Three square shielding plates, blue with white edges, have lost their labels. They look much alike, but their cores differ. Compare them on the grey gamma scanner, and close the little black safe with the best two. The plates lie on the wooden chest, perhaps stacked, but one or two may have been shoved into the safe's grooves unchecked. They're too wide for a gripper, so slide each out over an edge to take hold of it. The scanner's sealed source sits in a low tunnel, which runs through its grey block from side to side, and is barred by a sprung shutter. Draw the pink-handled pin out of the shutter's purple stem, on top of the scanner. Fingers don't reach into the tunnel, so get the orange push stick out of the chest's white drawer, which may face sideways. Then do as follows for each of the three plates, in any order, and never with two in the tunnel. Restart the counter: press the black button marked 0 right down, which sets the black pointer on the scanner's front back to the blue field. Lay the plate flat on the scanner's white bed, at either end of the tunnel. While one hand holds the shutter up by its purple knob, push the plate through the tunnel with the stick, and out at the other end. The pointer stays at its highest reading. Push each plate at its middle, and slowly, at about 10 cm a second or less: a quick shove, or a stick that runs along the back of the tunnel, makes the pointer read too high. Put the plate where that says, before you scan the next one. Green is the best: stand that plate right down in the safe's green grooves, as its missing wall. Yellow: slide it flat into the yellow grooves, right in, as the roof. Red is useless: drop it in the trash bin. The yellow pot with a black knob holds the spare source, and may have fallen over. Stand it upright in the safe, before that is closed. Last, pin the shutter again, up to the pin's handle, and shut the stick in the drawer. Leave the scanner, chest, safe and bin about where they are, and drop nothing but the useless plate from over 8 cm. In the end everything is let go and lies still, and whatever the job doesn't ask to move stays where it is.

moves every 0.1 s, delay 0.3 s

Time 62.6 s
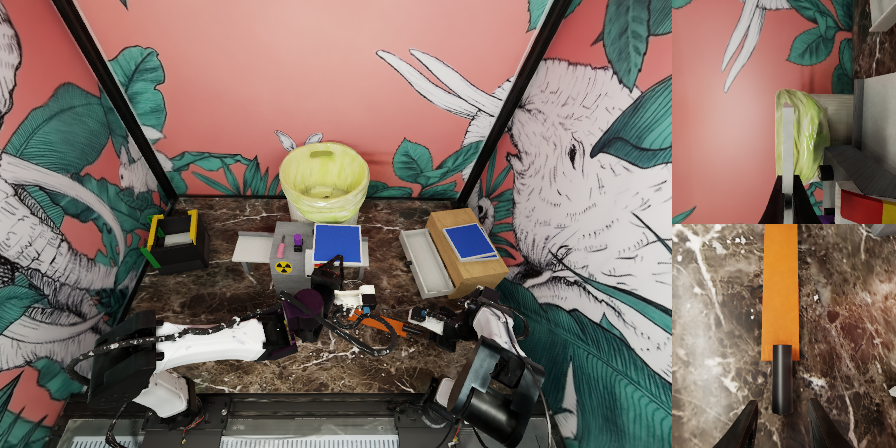C550 R568713333450582528531487594037 L510655355537502593497600499006

L519515513504502493496
L518517515504502493496
L515521517503501494496
L513519515503501495496
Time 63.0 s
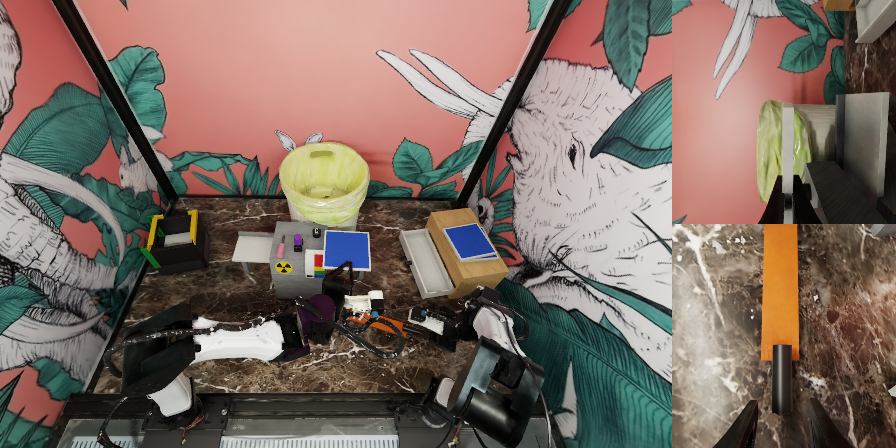C550 R568713333450582528531487594037 L515664357538502592497600499006

L512514513503501495496
L511508512503501494496
L509499509504501494496
L507497508504501494496
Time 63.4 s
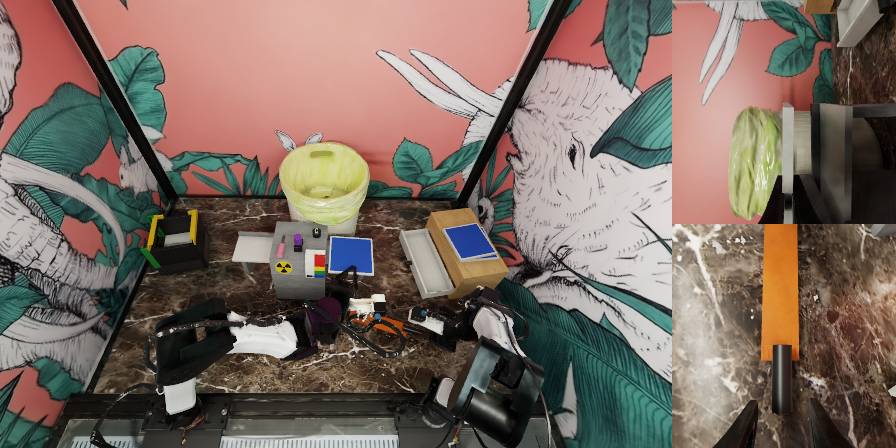C550 R568713333450582528531487594037 L518677361539504592495600498006

L505496507504500494496
L503498508503500495496
L503501508503500496496
L502502507502500496496
